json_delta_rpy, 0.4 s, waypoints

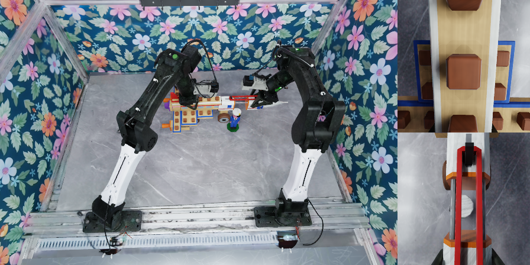R 407 -227 187, 3 53 -85, 100 1 4, 41. L 407 6 175, 5 -28 -96, -100 0 -5, 33. Camera -148 10 877, 51 -2 -86, -3 -100 1

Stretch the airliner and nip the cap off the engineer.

{"right": {"position": {"x": -7.0, "y": -10.4, "z": 0.6}, "rotation": {"roll": -1.3, "pitch": 1.0, "yaw": -2.2}, "grip": 0.00}, "left": {"position": {"x": 24.0, "y": 19.2, "z": 15.6}, "rotation": {"roll": -1.4, "pitch": -5.8, "yaw": 1.8}, "grip": 0.00}}
